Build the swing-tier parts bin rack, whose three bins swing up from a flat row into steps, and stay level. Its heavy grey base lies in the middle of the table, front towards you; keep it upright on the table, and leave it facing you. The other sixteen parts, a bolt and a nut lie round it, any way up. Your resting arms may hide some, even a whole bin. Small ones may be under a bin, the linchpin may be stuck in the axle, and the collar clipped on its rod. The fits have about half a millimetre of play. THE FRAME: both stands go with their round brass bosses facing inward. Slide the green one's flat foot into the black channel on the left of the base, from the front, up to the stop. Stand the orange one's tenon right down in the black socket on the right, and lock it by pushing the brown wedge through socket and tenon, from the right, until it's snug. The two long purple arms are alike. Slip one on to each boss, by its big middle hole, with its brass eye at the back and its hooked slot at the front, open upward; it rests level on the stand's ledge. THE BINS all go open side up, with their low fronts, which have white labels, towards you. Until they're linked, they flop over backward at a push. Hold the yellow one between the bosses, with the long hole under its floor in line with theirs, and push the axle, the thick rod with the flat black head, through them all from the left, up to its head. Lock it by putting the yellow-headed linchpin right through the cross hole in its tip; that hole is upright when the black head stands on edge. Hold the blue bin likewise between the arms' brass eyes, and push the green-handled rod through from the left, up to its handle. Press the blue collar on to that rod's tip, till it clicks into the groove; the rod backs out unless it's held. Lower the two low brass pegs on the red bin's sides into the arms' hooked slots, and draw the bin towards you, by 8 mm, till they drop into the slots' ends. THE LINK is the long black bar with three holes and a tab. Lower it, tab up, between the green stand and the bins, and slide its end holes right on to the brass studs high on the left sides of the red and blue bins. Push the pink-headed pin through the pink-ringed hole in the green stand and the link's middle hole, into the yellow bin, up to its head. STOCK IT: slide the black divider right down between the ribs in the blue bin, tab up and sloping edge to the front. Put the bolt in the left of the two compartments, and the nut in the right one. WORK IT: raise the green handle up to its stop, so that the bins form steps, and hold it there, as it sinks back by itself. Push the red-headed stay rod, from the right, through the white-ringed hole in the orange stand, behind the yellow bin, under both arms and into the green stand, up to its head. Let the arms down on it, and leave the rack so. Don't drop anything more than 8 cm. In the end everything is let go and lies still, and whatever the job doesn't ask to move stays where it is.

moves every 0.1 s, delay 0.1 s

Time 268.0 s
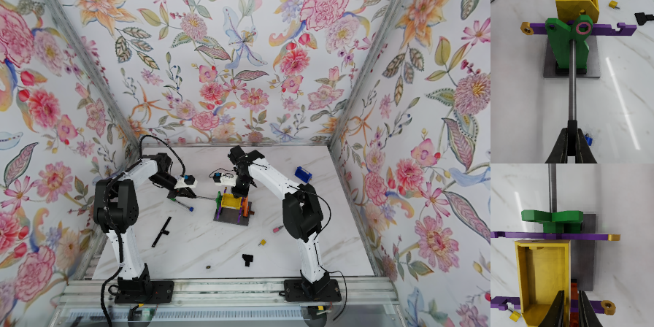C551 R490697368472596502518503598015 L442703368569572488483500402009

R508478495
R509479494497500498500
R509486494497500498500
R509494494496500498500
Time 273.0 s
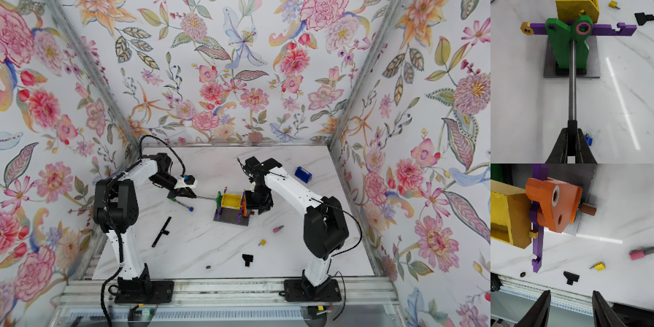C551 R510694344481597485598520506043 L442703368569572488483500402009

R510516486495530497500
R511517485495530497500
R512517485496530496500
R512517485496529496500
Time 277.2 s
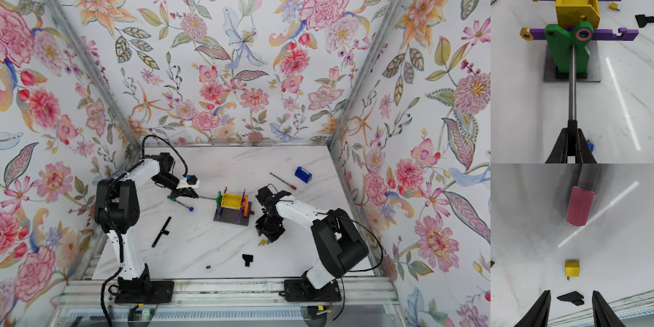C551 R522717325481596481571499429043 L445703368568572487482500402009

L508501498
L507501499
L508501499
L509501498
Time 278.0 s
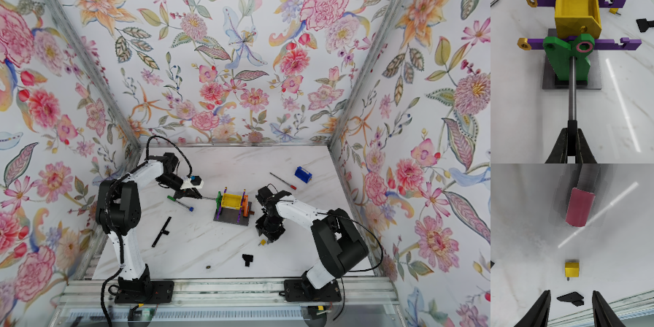C551 R522718325482596481571499429043 L449703367568572487482500402009

L508501499
L508501499
L507501499
L508501499
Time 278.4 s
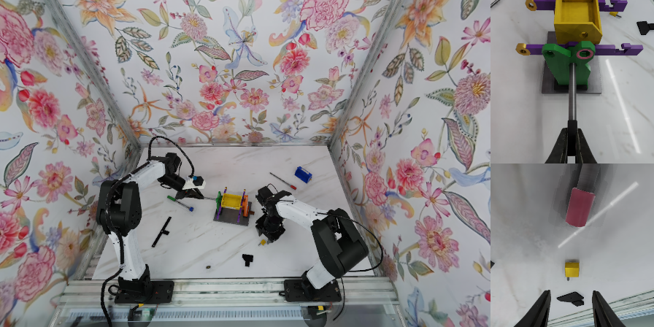C551 R522718325482596481571499429043 L451703367568572487482499402009

L508501499
L507501499
L508501500
L509501500
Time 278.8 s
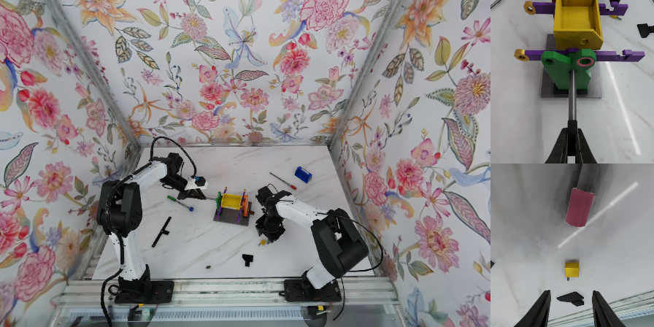C551 R522718325482596481571499429043 L454703366568572487482499402009

L507501500
L506501500
L505501500
L505501500
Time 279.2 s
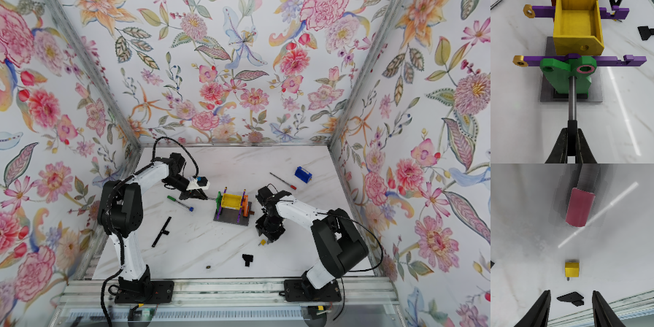C551 R522718325482596481571499429043 L455703366568572487482499402009

L506501500
L506501501
L506501501
L508501500
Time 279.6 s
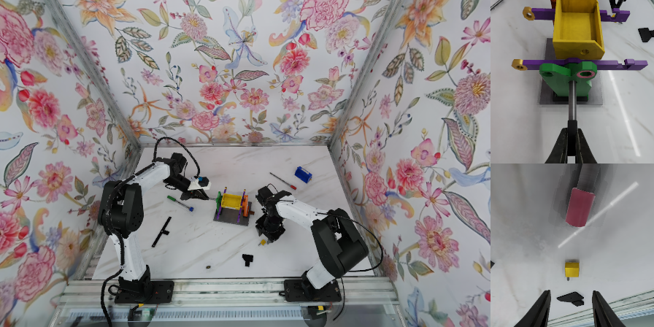C551 R522718325482596481571499429043 L457703366568572487482499402009

L510501500
L509501500
L510501500
L512501500
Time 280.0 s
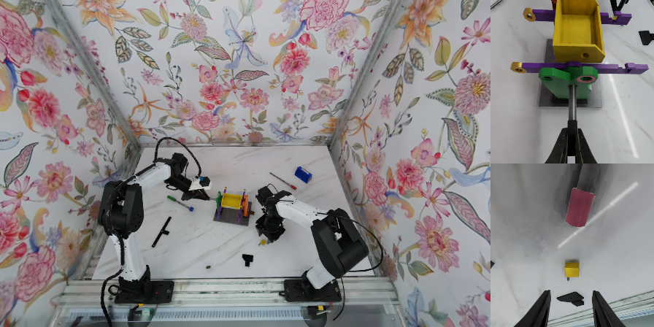C551 R522718325482596481571499429043 L458703365568572487483498401009

L510501501
L509501500
L509501500
L508501500
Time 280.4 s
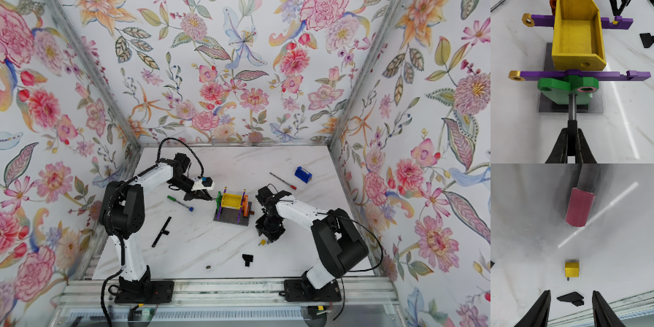C551 R522718325482596481571499429043 L461703365569572487483498402009

L509501500
L509501500
L508500500
L508500500
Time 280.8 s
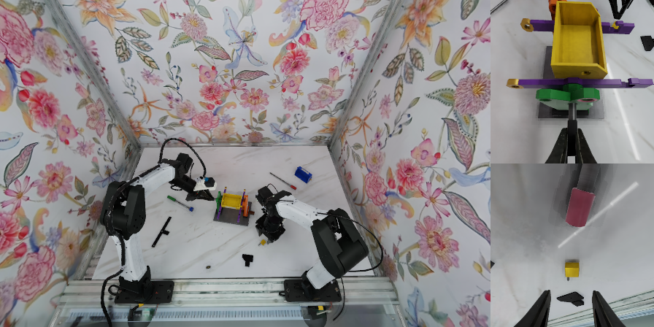C551 R522718325482596481571499429043 L463703365569571487483498402009

L509501500
L507501500
L508501500
L509501500
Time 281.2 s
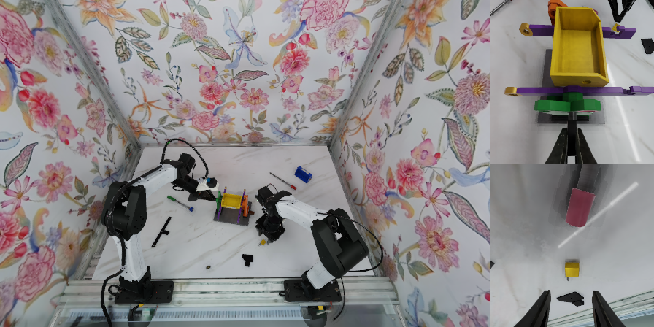C551 R522718325482596481571499429043 L465703365569571487483498402009

L507500500
L505500500
L502501501
L502500501
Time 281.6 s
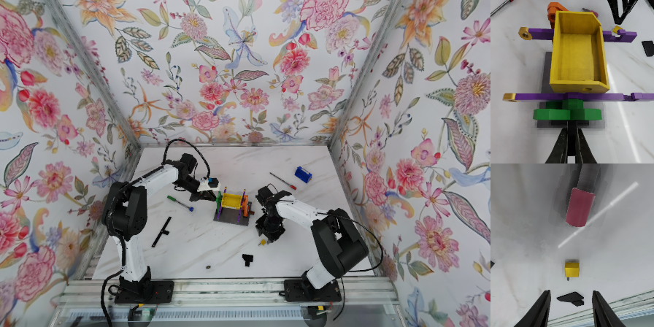C551 R522718325482596481571499429043 L466703364569571486483498402009

L502500501
L502501501
L502501501
L502500501
L502500501
L502500501
L502500501
L502501501
L502501501
L502500501
L502500501
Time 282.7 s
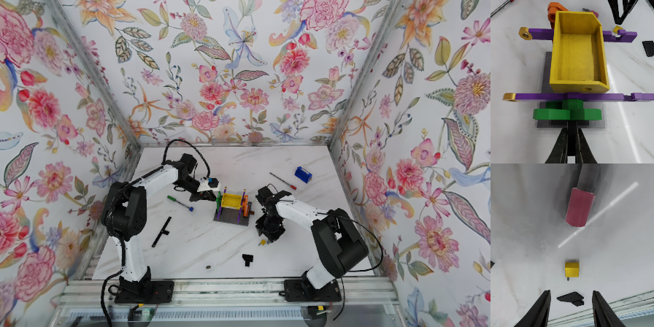C551 R522718325482596481571499429043 L466703364569571487483498401009

L502500501
L502500501
L502500501
L502500501
L502500501
L502501501
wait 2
R500507500
R500512501
R501514501
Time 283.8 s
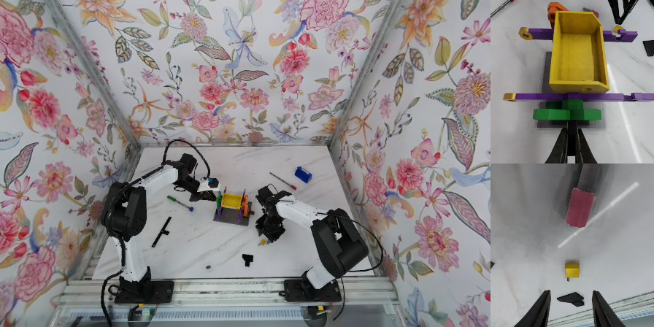C551 R522718325481596481571500429043 L467703364569572487483499401009

R499514501
R498514500
R497514499
R497514498
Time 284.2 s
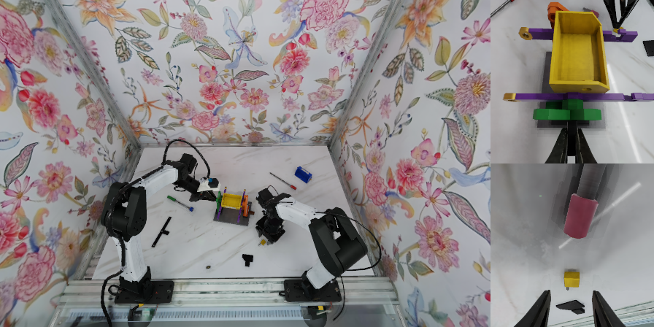C551 R522721325481596482570500429043 L467703364569572487483499401009

R497514498
R498514498
R498511498
R498508498
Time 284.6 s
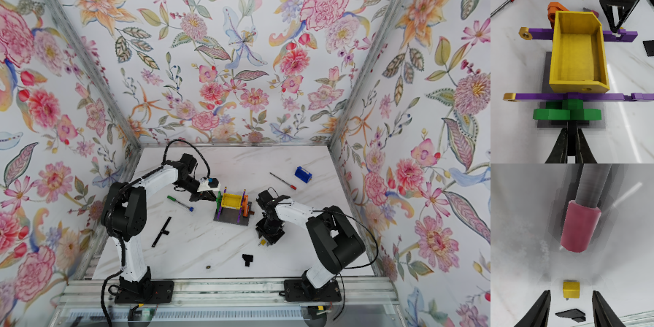C551 R522724325481597482570501428043 L467703364569572487483499401009

R497505498
R498505498
R499504497
R499503498
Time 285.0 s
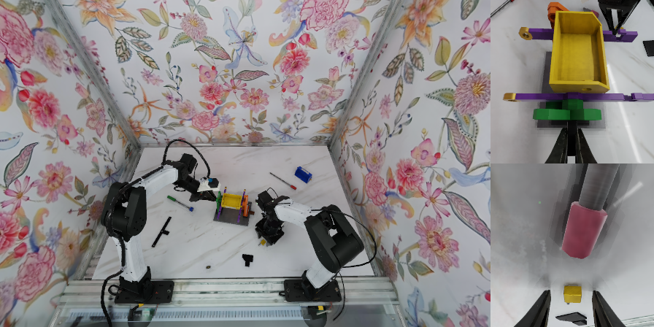C551 R521725325481597482570501428043 L467703364569572487483499401009

R499503497
R499503497
R499503497
R500503497
R500503497
R500502497
R500502498
R500502498
R500502498
R500502498
R500501498
R500501498
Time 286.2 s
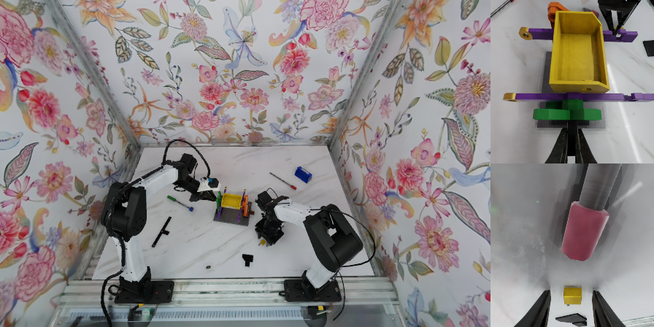C551 R521726325481596482570500428043 L467703364569572487483499401009

hold
hold
R500500499499500499460
R500500499499500499460
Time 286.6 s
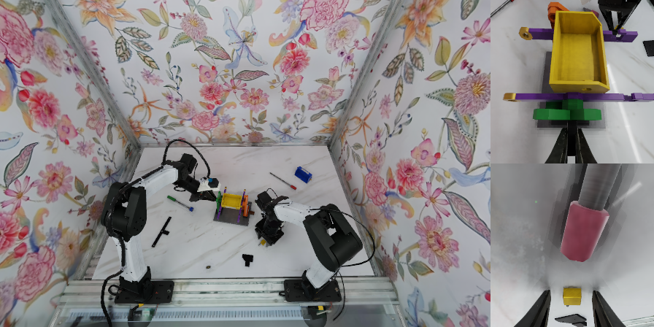C551 R521726325481596482570500428032 L467703364569572487483499401009

R500500499499500499479
R500500499499500500486
R500500499499500500486
R500500499500500500486
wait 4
R498481504502498503490
R497462508504497506490
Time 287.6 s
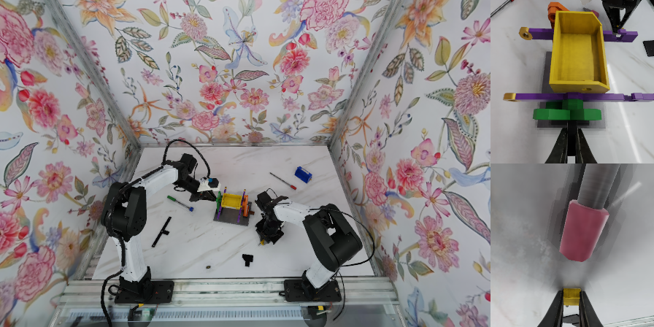C551 R521726325481596481570500428016 L467703364569572487483499401009

R493457515508493511490
R489460522513489515490
R490471522513486517490
R490476522514484517490
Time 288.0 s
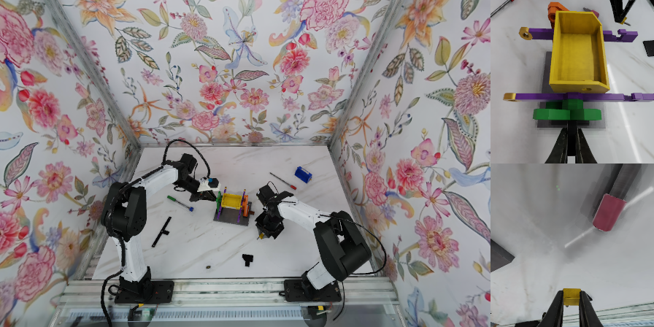C551 R519717328475596487573510432016 L467703364569572487483499401009

R487474526517483518490
R485469530521483519490
R485466532523483519490
R486465533524483519490
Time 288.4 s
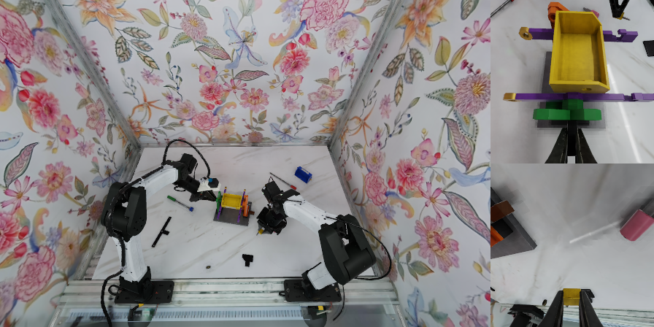C551 R518713333463593493579527445016 L467703364569572487483499401009

R487463533526482518490
R487462532527482517490
R488460532528482516490
R489459532529483516490
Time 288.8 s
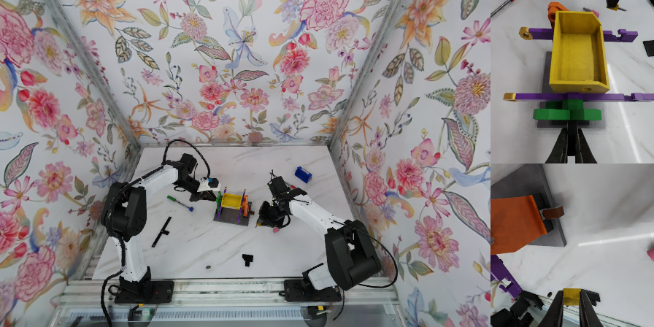C551 R516707339452587502581546463016 L467703364569572487483499401009

R491457531529483515490
R492456530530484514490
R493455529531484513490
R494453528532484512490
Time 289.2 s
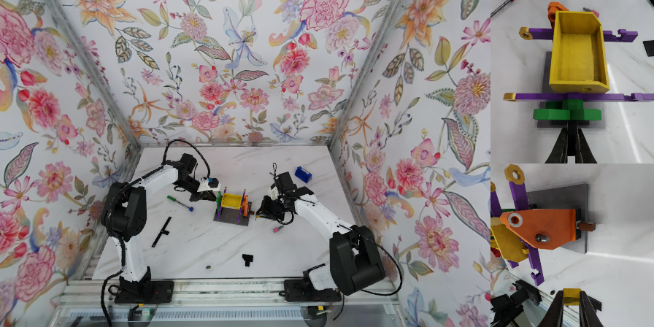C551 R515700346442580511579559484016 L467703364569572487483499401009

R495453527533484511490
R495452527534484510490
R494458525534483510490
R493463524534482509490
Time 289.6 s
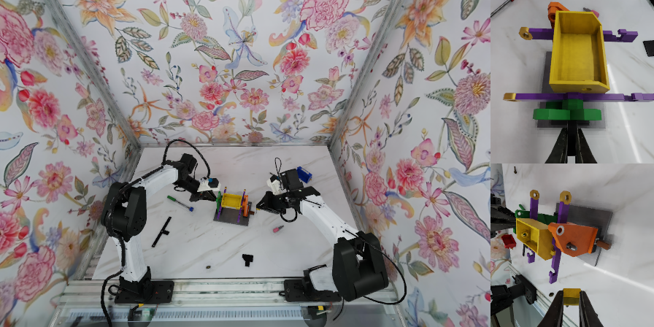C551 R515693351434572520575566507016 L467703364569572487483499401009

R492471522534482509490
R491477520533481508490
R491483517532481507490
R492485516532482507490
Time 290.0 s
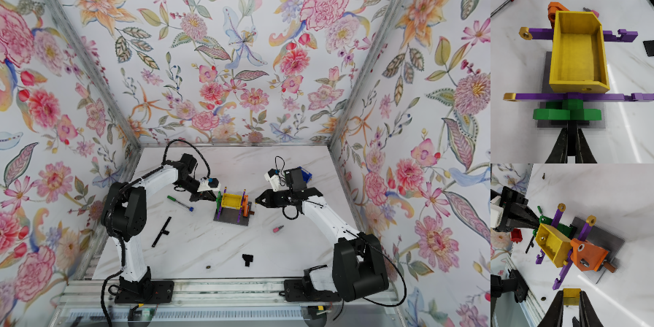C551 R514689356427563526568565534016 L467703364569572487483499401009

R493487515533482507490
R494487514533483506490
R494486513534483506490
R495484512534483506490
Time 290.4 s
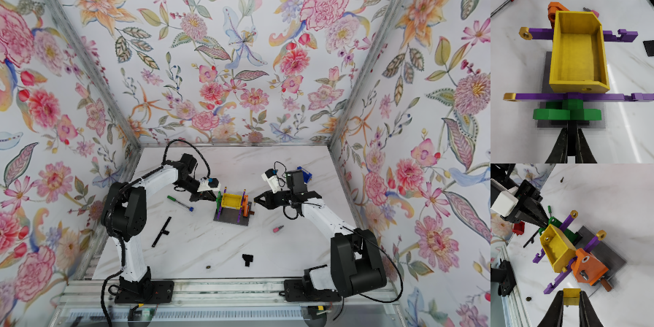C551 R512690358421555527560559554016 L467703364569572487483499401009

R496485511534483506490
R496484510534484506490
R497485507534484505490
R497484505535484505490
